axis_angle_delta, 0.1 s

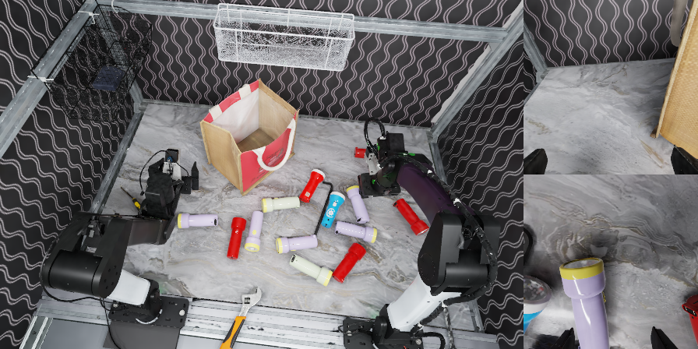R 391 -284 90, 27 -3 -96, 17 -98 7, 58. L 390 303 129, 97 8 -25, 6 -99 -11, 93. Camera -85 20 884, 53 4 -85, 11 -99 2

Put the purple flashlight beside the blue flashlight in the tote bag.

right position: -1.3 1.1 -0.6; rotation: 0.01 0.94 0.33 10.0; gripper: 5.7
